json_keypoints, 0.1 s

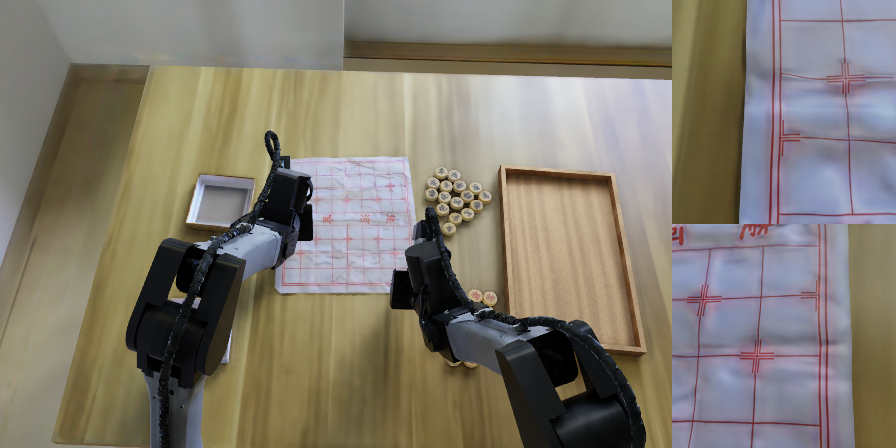R 381 -99 38, 68 14 -72, 6 -99 -13, 0. L 498 126 27, 65 3 -76, 6 -100 1, 37. Camera -55 17 959, 50 2 -87, 4 -100 0
{"right": {"points": [299.5, -115.4, 123.7, 380.9, -88.7, 39.0, 382.1, -108.5, 36.3]}, "left": {"points": [420.5, 122.3, 118.5, 500.1, 97.6, 27.6, 496.7, 155.0, 27.1]}}

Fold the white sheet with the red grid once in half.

{"right": {"points": [299.1, -115.7, 115.2, 381.1, -88.8, 31.2, 382.4, -108.6, 28.5]}, "left": {"points": [414.9, 124.3, 103.8, 492.1, 100.8, 10.7, 488.7, 157.1, 10.7]}}
